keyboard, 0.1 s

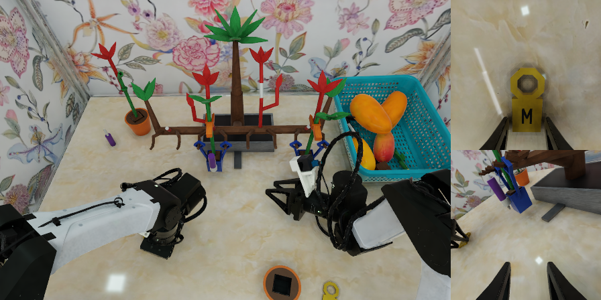R 91 656 353, -83 24 50, 56 40 73, 35. L -191 694 238, -24 97 10, 32 -2 95, 39. Camera 710, -4 80 59, 100 5 0

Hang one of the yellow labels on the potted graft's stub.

L> x8
